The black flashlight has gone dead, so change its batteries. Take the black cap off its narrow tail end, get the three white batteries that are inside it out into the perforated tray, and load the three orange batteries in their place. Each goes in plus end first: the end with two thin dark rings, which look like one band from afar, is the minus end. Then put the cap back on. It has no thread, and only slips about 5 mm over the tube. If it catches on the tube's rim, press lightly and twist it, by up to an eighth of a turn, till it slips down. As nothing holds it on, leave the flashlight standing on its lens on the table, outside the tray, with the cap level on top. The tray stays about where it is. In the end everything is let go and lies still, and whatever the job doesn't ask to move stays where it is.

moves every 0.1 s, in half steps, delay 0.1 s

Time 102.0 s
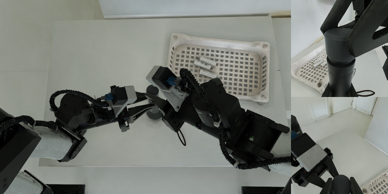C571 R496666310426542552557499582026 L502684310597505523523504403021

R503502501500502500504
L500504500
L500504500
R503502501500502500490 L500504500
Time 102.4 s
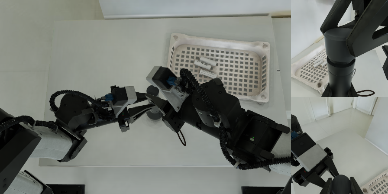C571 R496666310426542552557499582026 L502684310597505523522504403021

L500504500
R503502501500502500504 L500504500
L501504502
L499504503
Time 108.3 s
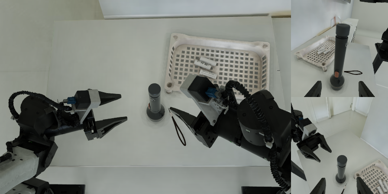C571 R511653300426541552557499582046 L483681305597509523524495403055

L498470501519504496500
L499468503519502496500
L499470503519502496500
L502476503514502497500
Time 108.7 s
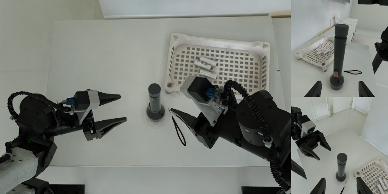C571 R511654300426543552557500582046 L483680304597509523523497403055

L501482506510502497500
L501484506508500498500
L501488506506500499500
L501496502
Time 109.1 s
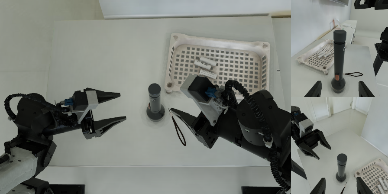C571 R511653300426543552558500582046 L483678305597507522522501402055

hold
hold
hold
hold
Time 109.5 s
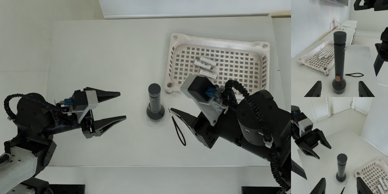C571 R511653300426543552558500582046 L483678305597506522522502402055

hold
hold
hold
hold
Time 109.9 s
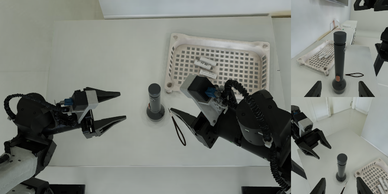C571 R511653300426543552558500582046 L483678305597506522522502402055

hold
hold
hold
hold
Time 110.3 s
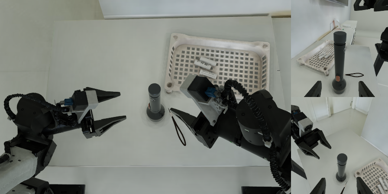C571 R511653300426543552558500582046 L483678305597506522522502402055

hold
hold
hold
hold
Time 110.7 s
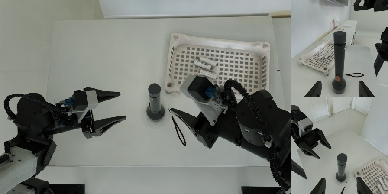C571 R511653300426543552558500582046 L483678305597506522522502402055

done
